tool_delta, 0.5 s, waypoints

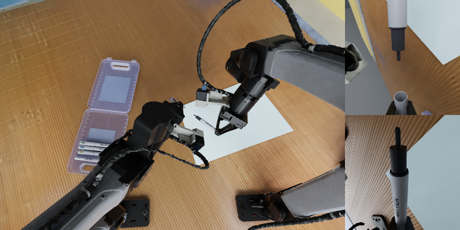R 143 473 133, -37 80 -48, 36 59 72, 10. L 24 448 200, 44 49 75, -41 85 -33, 12. Camera 560, 1 93 36, 100 -1 0

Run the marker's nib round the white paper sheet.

R501495501505499501495 L500500500500500500495
